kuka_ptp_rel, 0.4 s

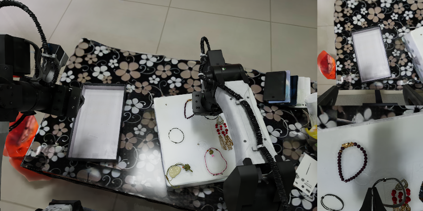R joints 18 119 111 -76 0 6, 404 -96 144, 11 3 -99, 21 -98 -1, 2. L joints 13 76 99 -84 6 12, 274 274 322, 49 1 -87, -1 -100 -2, 94. Camera 63 -19 812, 44 10 -89, 22 -97 0

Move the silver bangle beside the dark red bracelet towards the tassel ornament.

R: PTP_REL {A1 1.22, A2 -5.69, A3 -10.36, A4 4.80, A5 0.17, A6 1.28}
R: GRIP(0.0)
L: GRIP(94.0)
